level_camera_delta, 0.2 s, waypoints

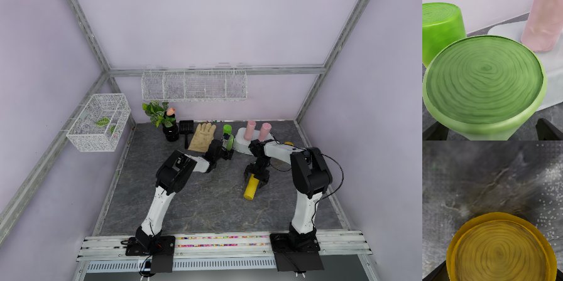R 222 845 400, -15 95 -26, 89 1 -46, 74. L 97 811 615, 53 38 76, 82 0 -58, 81. Camera 870, 0 78 63, 100 0 0

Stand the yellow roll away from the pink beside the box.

R498518492496499500458 L481454479505498496501
